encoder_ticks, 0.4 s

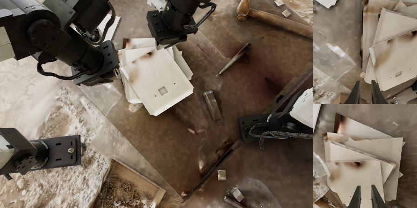R joints 44 104 76 -52 -13 31, 237 -36 85, -4 28 -96, 24 -93 -28, 16. L joints -47 84 54 -50 12 -58, 166 94 83, -3 -27 -96, 18 -95 26, 17. Camera -10 2 516, 21 -1 -98, -12 -99 -1
2551,3232,2912,1452,1897,2402,16,1518,3003,2664,1482,2186,1390,17

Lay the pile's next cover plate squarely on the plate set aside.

2533,3153,2833,1394,1868,2251,16,1363,2980,2661,1532,2067,1076,16
